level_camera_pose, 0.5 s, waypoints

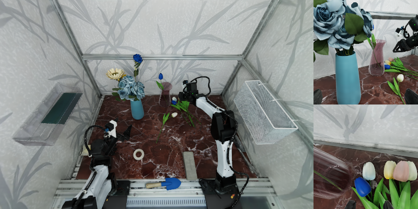R 197 736 708, -25 64 72, 97 13 22, 29. L -190 641 392, 45 -11 89, 89 0 -45, 95. Camera 882, 0 77 64, 100 0 0
R549684427475564572597513522029 L452660348545489589589500455095

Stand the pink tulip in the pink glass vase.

R559699428488582556599504515028 L452660348545490589589500455095
